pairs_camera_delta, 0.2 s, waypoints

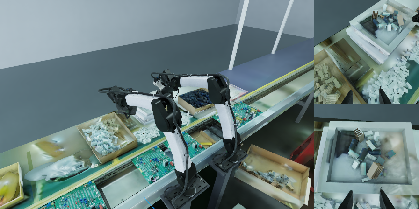R 16 -45 1243, -42 36 83, 76 -37 54, 36. L -156 36 1086, 9 18 98, 99 4 -10, 36. Camera 824, 0 -83 -56

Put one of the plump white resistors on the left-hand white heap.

R: position x=-17 y=-10 z=+3 rotation rx=+1.2 ry=-0.4 rz=+1.6 grip=-1 | L: position x=+3 y=-15 z=+3 rotation rx=+2.4 ry=+1.4 rz=+2.1 grip=-1
